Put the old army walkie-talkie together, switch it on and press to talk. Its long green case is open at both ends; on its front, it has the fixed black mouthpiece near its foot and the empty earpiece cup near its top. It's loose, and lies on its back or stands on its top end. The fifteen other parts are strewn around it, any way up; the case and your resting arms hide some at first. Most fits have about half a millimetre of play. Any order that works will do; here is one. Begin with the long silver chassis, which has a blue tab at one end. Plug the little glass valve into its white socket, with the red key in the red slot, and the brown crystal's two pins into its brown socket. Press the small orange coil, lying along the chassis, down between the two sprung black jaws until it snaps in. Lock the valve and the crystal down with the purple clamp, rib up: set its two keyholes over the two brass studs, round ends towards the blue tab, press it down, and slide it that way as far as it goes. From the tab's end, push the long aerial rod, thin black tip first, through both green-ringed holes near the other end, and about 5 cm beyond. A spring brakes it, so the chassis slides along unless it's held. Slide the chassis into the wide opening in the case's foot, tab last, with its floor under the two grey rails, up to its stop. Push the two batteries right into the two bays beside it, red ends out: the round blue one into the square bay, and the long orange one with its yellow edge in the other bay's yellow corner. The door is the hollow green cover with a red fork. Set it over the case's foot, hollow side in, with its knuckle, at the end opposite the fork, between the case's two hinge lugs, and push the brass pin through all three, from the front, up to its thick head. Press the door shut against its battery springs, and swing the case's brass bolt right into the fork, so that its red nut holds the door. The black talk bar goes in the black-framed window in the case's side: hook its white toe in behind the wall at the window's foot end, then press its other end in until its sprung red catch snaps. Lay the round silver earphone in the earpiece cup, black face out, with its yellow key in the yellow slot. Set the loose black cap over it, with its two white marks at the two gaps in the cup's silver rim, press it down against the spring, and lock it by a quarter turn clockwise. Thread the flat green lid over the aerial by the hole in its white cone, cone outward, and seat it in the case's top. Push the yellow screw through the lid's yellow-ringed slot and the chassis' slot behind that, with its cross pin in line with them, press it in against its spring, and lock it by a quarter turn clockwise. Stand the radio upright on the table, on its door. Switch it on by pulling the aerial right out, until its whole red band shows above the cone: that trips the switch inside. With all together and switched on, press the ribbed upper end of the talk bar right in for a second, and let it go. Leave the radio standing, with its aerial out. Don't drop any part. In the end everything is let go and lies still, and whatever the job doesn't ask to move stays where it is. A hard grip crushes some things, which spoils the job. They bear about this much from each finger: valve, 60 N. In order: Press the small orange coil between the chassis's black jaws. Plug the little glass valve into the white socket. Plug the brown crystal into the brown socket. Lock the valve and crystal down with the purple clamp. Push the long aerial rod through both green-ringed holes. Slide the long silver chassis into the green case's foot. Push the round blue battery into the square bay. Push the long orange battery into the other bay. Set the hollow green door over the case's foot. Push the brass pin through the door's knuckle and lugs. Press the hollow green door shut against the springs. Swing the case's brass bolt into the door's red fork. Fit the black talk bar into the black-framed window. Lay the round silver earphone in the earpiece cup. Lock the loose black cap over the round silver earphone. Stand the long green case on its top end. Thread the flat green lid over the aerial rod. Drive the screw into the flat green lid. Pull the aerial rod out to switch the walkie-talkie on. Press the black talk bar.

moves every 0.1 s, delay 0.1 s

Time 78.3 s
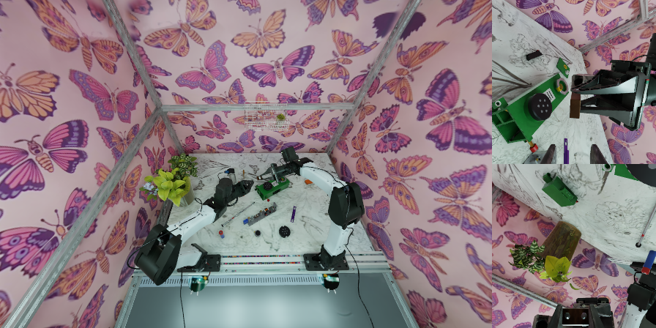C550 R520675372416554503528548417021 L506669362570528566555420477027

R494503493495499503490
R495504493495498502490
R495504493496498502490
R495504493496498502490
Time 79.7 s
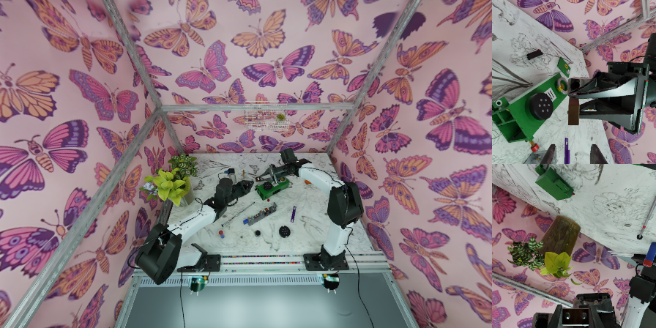C550 R518676371414552499528545415022 L507671362570530565556420478027

L513494514503499501500
L512487515505498499500
L512487516505498499500
L510487513505498499500
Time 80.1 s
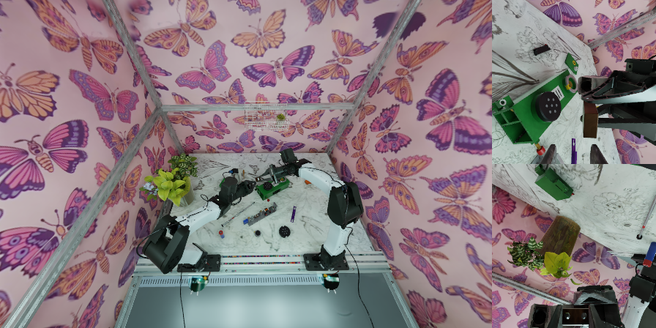C550 R518676370414552499528544415022 L510675365568535564559421481027

L508486512505499498500
L509484512505499498500
R500498499 L511484513506499497500
R499496498 L511483514506499497500
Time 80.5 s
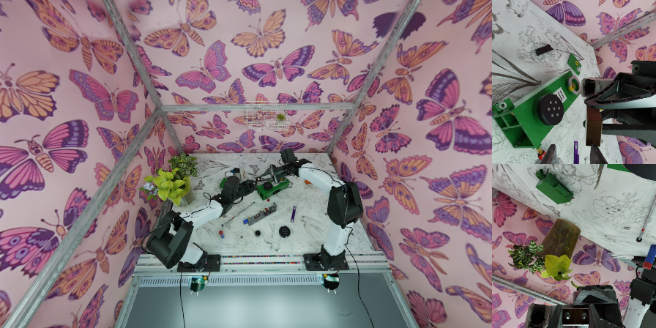C550 R519677372415553501527544414022 L512677367567536565560422482027

R497496496 L512483514506499497500
R495495494499498502490 L510483512506499497500
R494495493499497503490 L509482510506499497500
R493494492499497503490 L507481509506499497500
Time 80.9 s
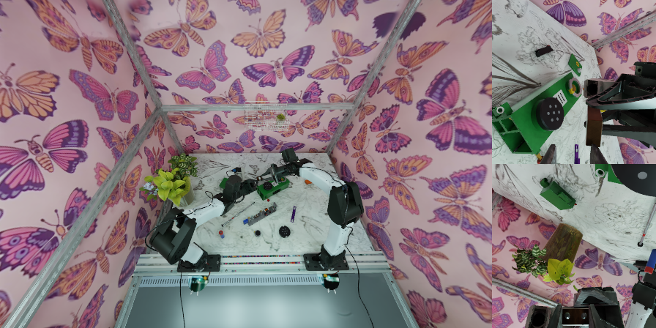C550 R521677373416554503526544414022 L513677368567536565560422482027

R493494492499497503490 L507481509506499497500
R493494492499497503490 L507481508506500497500
R493494492499497503490 L507481508506500497500
R493495491498497503490 L507482507505500497500
R494495490498497503490 L508482507505500496500
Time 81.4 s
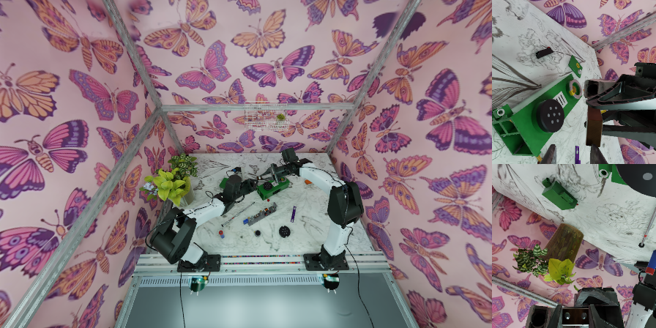C550 R521677373416554503526546415022 L513677368566536565560422482027

R494495490498497503490 L508482507505500496500
R494496490497497503490 L508482506505500496500
R494496489497496503490 L508483506505500496500
R494496489497496503490 L507483506505501496500
R494496489497496503490 L508483505505501496500
R494496489497496502490 L508483505505501496500
R494496489497496503490 L508483505505501496500
R494496489497496503490 L508483505505501496500
R494496489497496503490 L507483505505501496500
R494496489497496503490 L508483505505501496500
R494496489497496502490 L508483505505501496500
R494496489497496502490 L508483505505501496500
R494496489497496503490 L508483505505501496500
R494496489497496503490 L507483505505501496500
R494496489497496503490 L507483505505501496500
R494496489497496503490 L503491503503500498500
R494496489497496503490 L498500501500500500500
R494496489497496502490 L498499502
R493496489497496503490 L498499501
R494496489497496503490 L494496495
R494496489497496503490 L488493490
R494496489497496503490 L484491485
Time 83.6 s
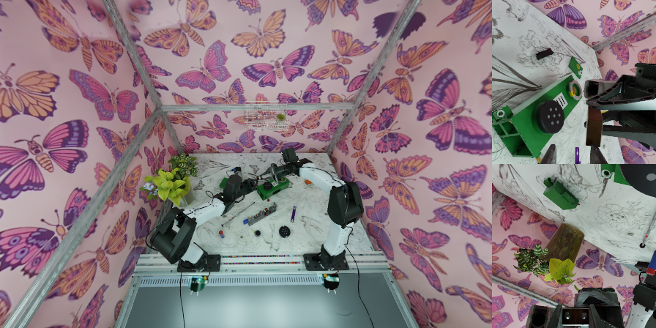C550 R520677373415553502526546415022 L512677368566536566561423482027

R496497492498498502490 L483491485
R500499498 L485492488
R504501503 L489495493
R507503506500504497490 L489497493
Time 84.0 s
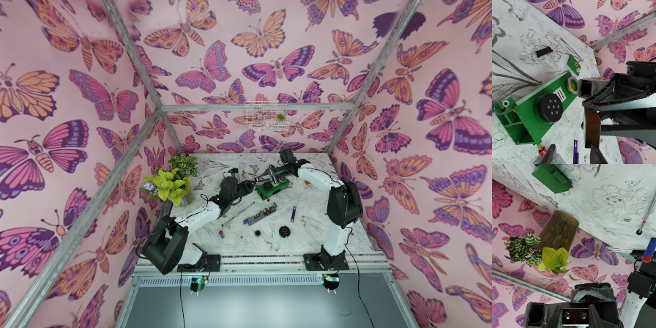C550 R517675369413549495529544415022 L509674364567535566560422481027

R508504508501504497490 L489499492
R508504509502505496490 L488499491
R507503510502505497490 L489498490
R507503510503504497490 L489498490
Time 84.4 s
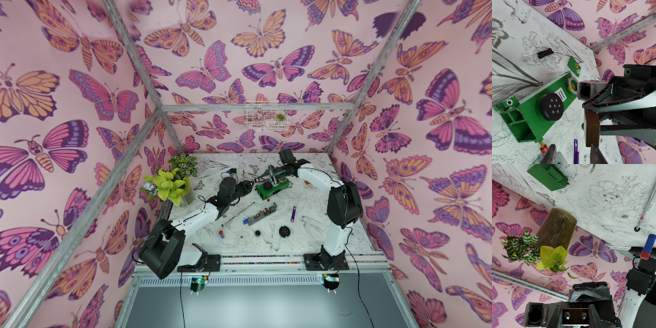C550 R517676368413550495529543414022 L507673363566535567560422481027

R505501508503503498490 L490499490
R504500507503502498490 L492500492
R503498506503502499490 L494502493
R501498504 L495503494
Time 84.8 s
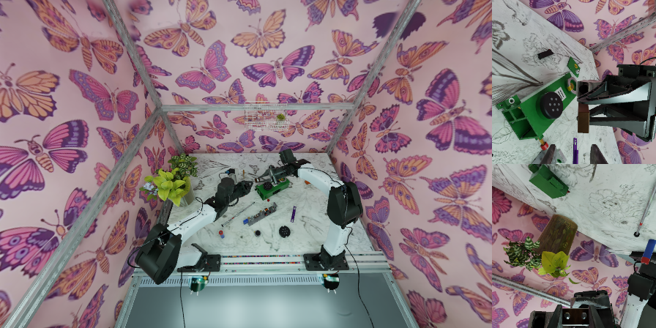C550 R518677369415552498528543414022 L505672362566535567560422481027

R500497502 L495503495
R500496501 L495502495
R500497500 L495502495
R500498499 L497501496
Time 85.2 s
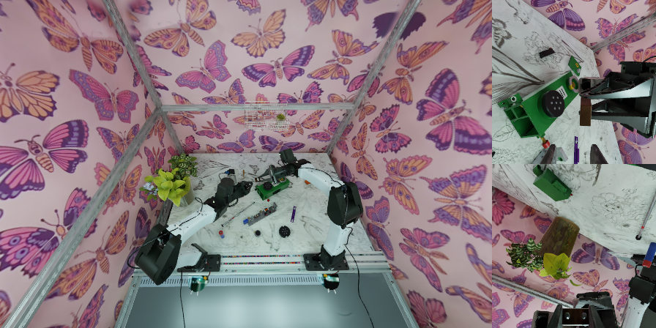C550 R518676370415552499528544415022 L504672361566536566561423482027

L499500497
hold
hold
hold
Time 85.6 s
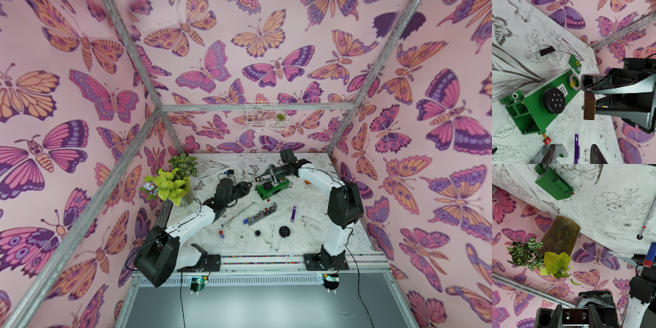C550 R518676370414552499528545415022 L504672361566536566561423481027

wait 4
R500500500 L502497501502500499500
L503495501
R501500500 L505492502503500498500
L506488503504500497500
R502500500 L507486504504500496500
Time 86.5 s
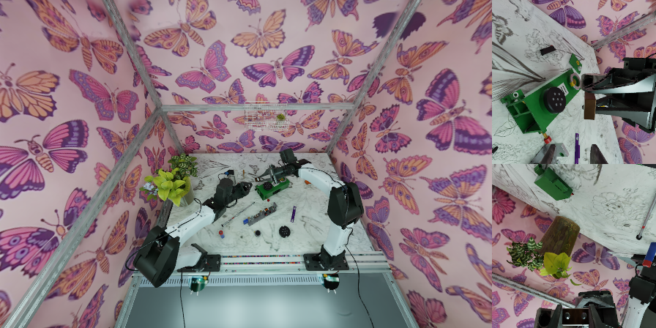C550 R518676370415552499528544415022 L504672361566536566560423481027

L508485504504500496500
L508487503504500497500
L507488503503500497500
L506489504503500497500
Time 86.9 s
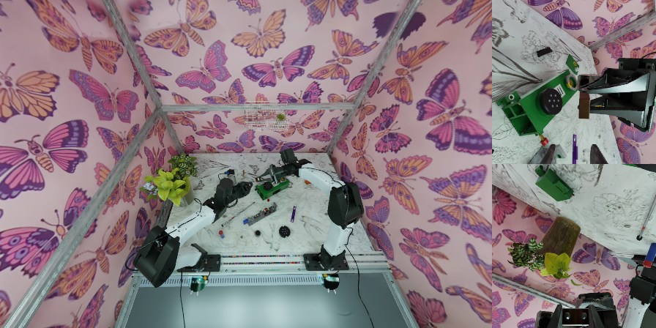C550 R519676370415552500528545415022 L505671360567534566560422480027

L505489504502500497500
L505489504502500497500
L505490504502499497500
L504490504502499497500
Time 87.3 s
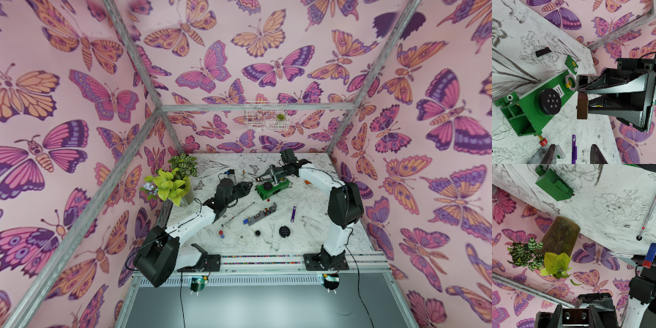C550 R519676370414552499528545415022 L505671360567533566559422479027

L504492504
L502496503
L501500502
L500502501
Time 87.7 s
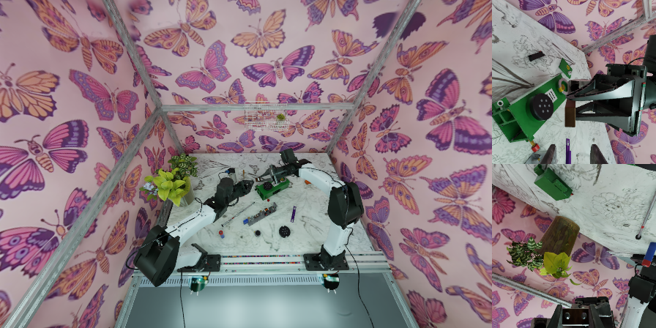C550 R519676370414552499528544415022 L506668361568530567557421478027

hold
hold
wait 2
L506504505500502499500
L512506510501503498500
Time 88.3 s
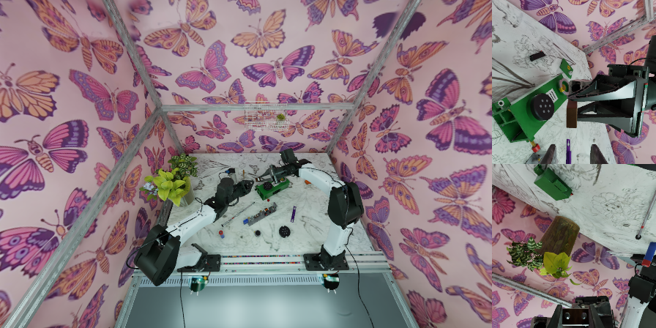C550 R519676370414552499528544415022 L507669362568531567557421478027

L512506510501503498500
L512503509501502497500
L512497507502503496500
L513496508502503496500
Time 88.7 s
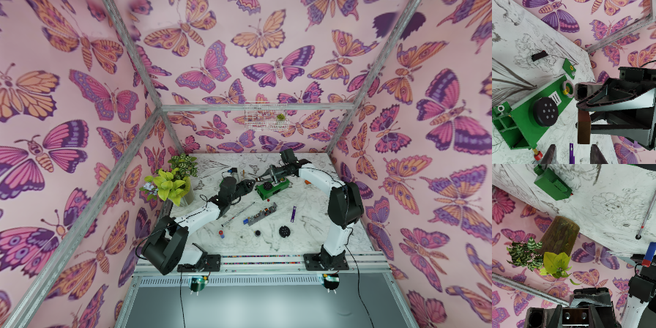C550 R519676370414552499528544415022 L510672366568531567557420479027

L510498505502503497500
L509499503501502498500
L509499502
L509500503
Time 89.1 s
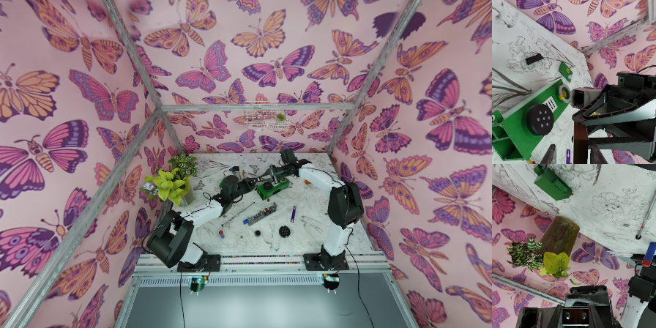C550 R519676370414552499528544415022 L512672368569529566555420477027

L508501505
L507502505
L506501503
L504500500
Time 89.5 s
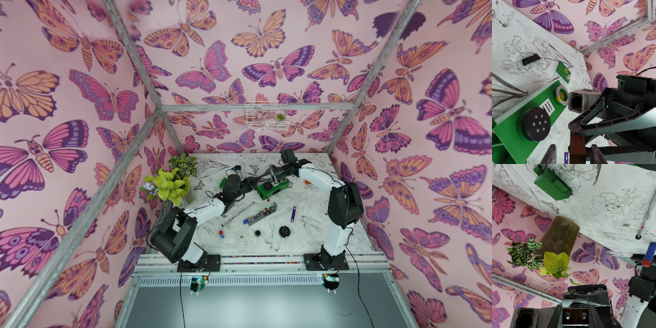C550 R519676370414552499528544415022 L514673370570529566555419477027

L502500499
hold
hold
hold
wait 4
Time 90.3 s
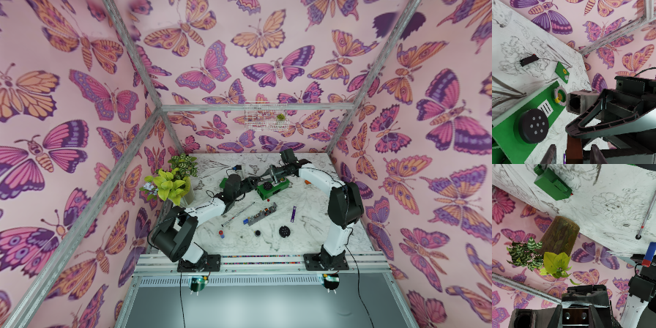C550 R519676370414552499528544415022 L515673370570528566554419477027

hold
L501501499500501500473
L501501498500501500473
L501501498500501500491
L500501499500501500490
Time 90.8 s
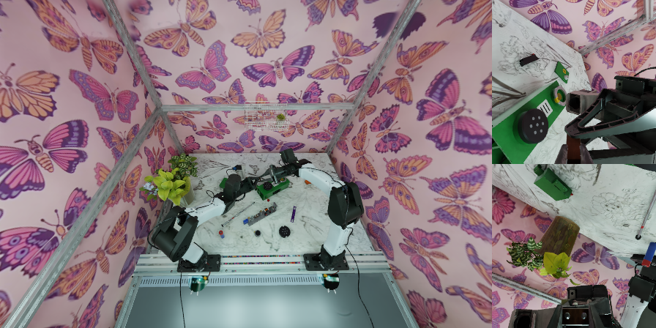C550 R519676370415552499528544415022 L515673370570528566554419476010

L500501499500501500490
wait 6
L501501498
L501501498
L501501498
hold
R500500500500500500514
R500500500500500500513
R500500500500500500511
L498501501
R506497500 L497501503500497501490
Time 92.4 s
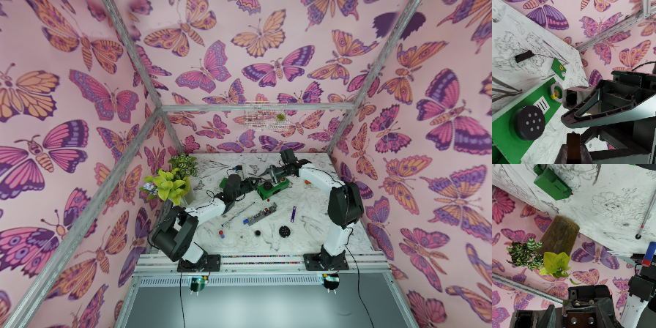C550 R519676370414552499528544415033 L516673369572527563553419475010

R511494500 L497501503500497501490
R514492500 L497501503500497501490
R511492499 L498501502
R509491498 L498501502
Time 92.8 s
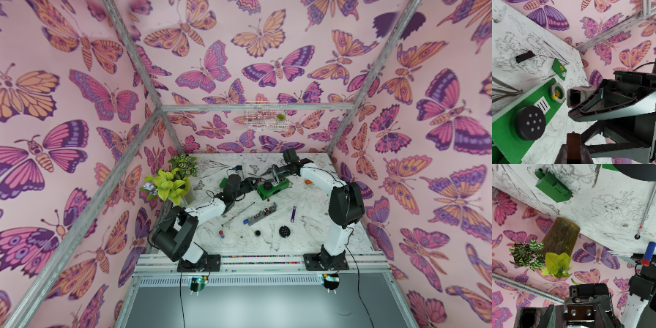C550 R522675371414552500527544414033 L515673369572527564553419475010

R507492497
R508492497
R509492497
R509492497
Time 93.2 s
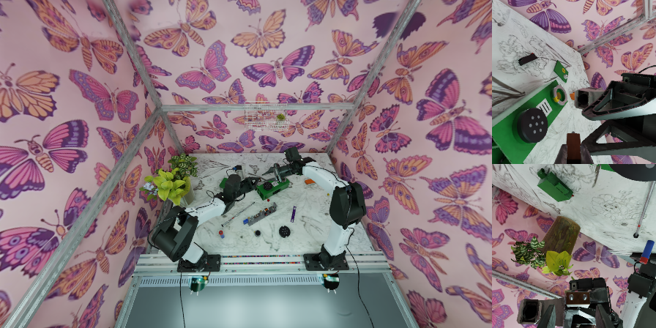C550 R524674371414552499527544414033 L515673370571527565554419476010

R508492497
R505494497
R503495497
R501496497
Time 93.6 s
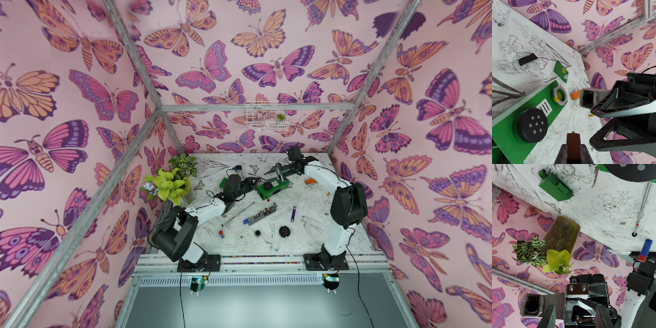C550 R526673371414552499527544414033 L515673370571527565554419476010

R501496498
R501496498
R501496498
R501496499
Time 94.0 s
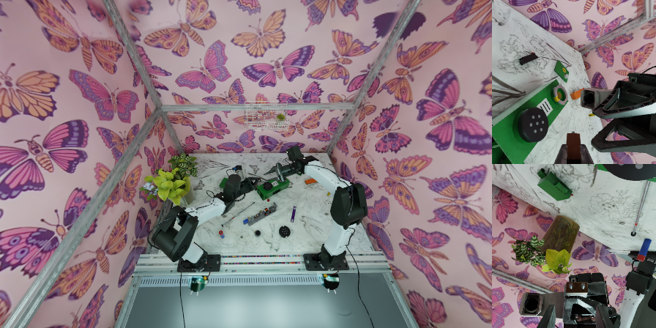C550 R526672370414552499528544415033 L515673370571528565554419476010

R501498499
R500499500
hold
hold
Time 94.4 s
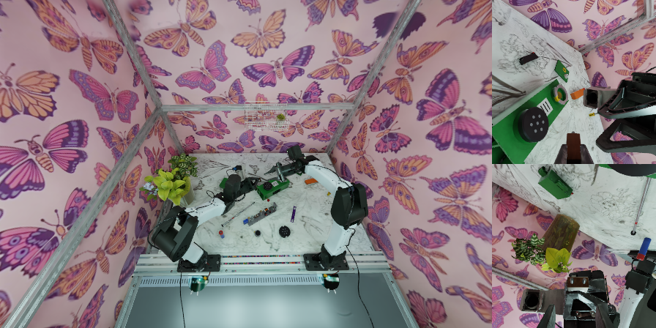C550 R526672370414552499528544415033 L515673370571528565554419476010

hold
R506502498505501494500 L500504495500505506490
R513503496509503488500 L499509490501509512490
R520505496513505482500 L499511486501513517490
R524509495514507478500 L500507484503515519490
R527517496514508475500 L502502482504517519490
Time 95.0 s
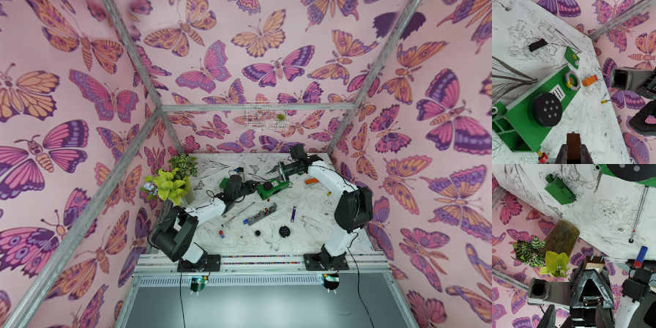C550 R531668369420559509530552420033 L515679366571540557563428472010

R529523498513508474500 L502501481504518519490
R528524498513508473500 L502504480503518520490
R527523498513508473500 L500507479503518520490
R528520498514508473500 L500509478502519520490
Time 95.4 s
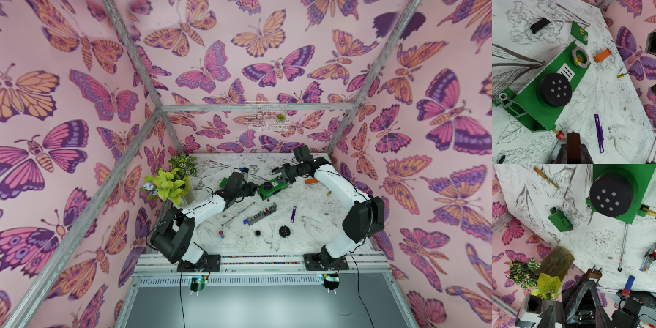C550 R538670368435573523536556426033 L515682362570553547571442460010

R530519499515509473500 L500510478502519520490
R531518501515509473500 L500510478502518520490
R531517502516509474500 L500512478501518521490
R530514505517509474500 L499516479500518522490
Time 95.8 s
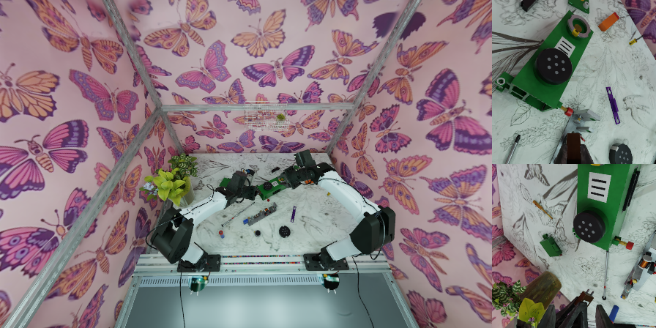C550 R546672365454581537545557431033 L516684355567565536572457445010

R530513505517509474500 L497519481500517523490
R523509508513508480500 L495520482500516523490
R516508509509506487500 L494519481500516523490
R510507510506505491500 L493518482501515523490
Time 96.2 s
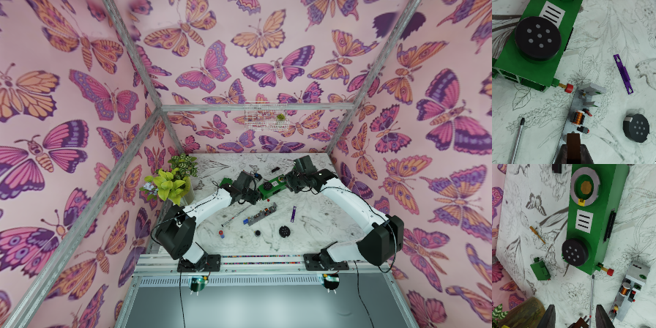C550 R552673364470582549552557436033 L517688350557578525568472433010

R506509508504503494500 L493517482501515523490
R504508506503503495500 L492518482501515523490
R503508505502502496500 L492517483501515524490
R502506504501502497500 L491518485500514523490
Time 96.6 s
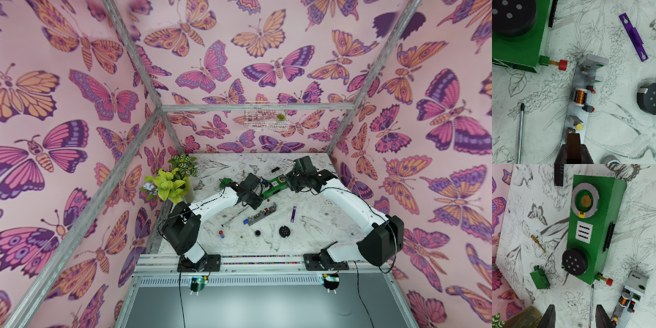C550 R553674365474582551553557437033 L518693344543588518560487421010

R501504503 L491519485500513522490
R500504502 L490522488500511520490
R500504501 L490524490500509517490
R500504500 L491517494500506512490
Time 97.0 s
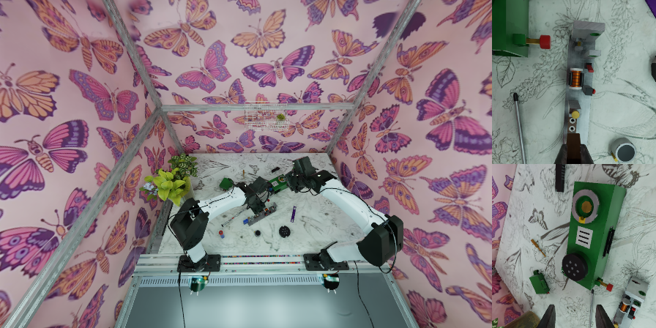C550 R554674366476581553553557437033 L518698340530594514551496414010

R500504500 L493515498500503508490
R499504500 L494514499500502506490
R500503500 L495517498500501505490
L495518497499501505490
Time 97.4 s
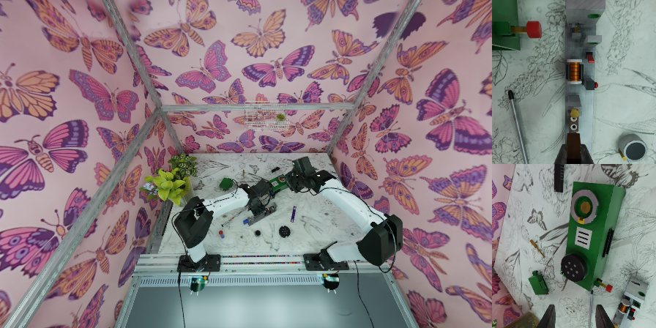C550 R554675366476582553553556437033 L517701339525596514547501412010

L495518498499500504490
L496516499499500503490
L496516499
L496515499
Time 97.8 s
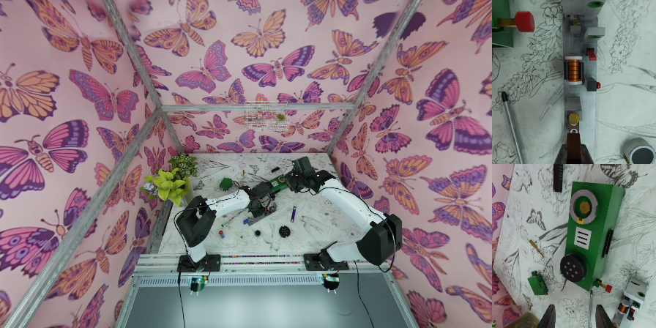C550 R554675366476582552553556437033 L517706339523596514546502411010

L497513499
L497510499
L496508499
L496507498
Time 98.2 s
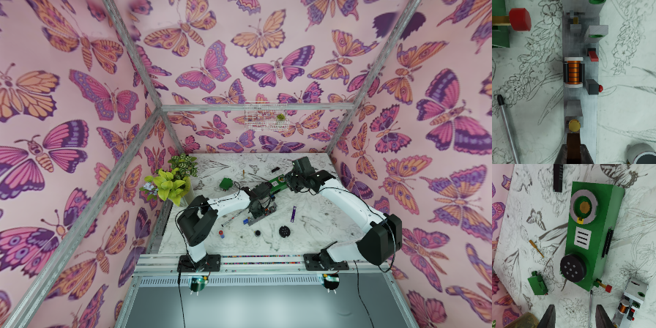C550 R554675366476582552553556437033 L517707339524596514546502411010

L495507498498499502490
L495507498498499502490
L496505499
L498502500
